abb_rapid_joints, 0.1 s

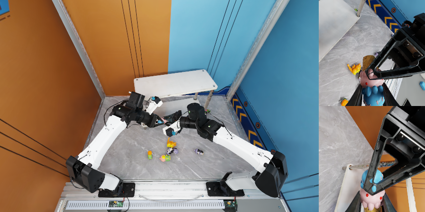R joints 40 79 67 -12 -25 -80, 282 30 298, 36 86 -37, 46 19 87, 29. L joints -26 83 87 -57 38 2, 271 55 301, 16 -77 -62, -71 -52 46, 29. Camera -120 60 897, 64 0 -77, -1 -100 -1
T_ROB_R: MoveAbsJ [39.9,78.8,67.2,-11.8,-25.2,-80.1], vmax, fine, tool0;
T_ROB_R: g_MoveTo 29.2;
T_ROB_L: MoveAbsJ [-25.8,83.1,87.4,-56.9,38.3,2.3], vmax, fine, tool0;
T_ROB_L: g_MoveTo 28.7;

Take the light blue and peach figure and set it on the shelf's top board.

T_ROB_R: MoveAbsJ [39.9,78.8,67.2,-11.8,-25.0,-80.1], vmax, fine, tool0;
T_ROB_R: g_MoveTo 23.5;
T_ROB_L: MoveAbsJ [-25.7,82.8,87.1,-56.8,38.9,2.5], vmax, fine, tool0;
T_ROB_L: g_MoveTo 23.1;
